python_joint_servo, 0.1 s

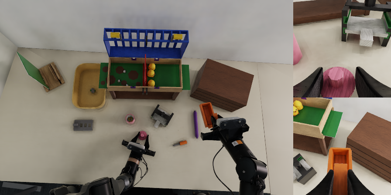R joints -10 65 -59 28 43 -36, 333 -277 297, 74 19 -64, 24 -97 0, 16. L joints -72 128 -42 -58 -61 9, 280 -15 24, 87 -26 -41, -29 -96 -1, 39. Camera 195 -3 1002, 28 -2 -96, 5 -100 3
right.servo_j([-0.176, 1.143, -1.030, 0.484, 0.745, -0.624])
right.gripper.move(0.016)
left.servo_j([-1.257, 2.238, -0.733, -1.007, -1.067, 0.153])
left.gripper.move(0.039)

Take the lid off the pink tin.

right.gripper.move(0.000)
left.servo_j([-1.315, 2.179, -0.689, -1.090, -1.075, 0.176])
left.gripper.move(0.040)
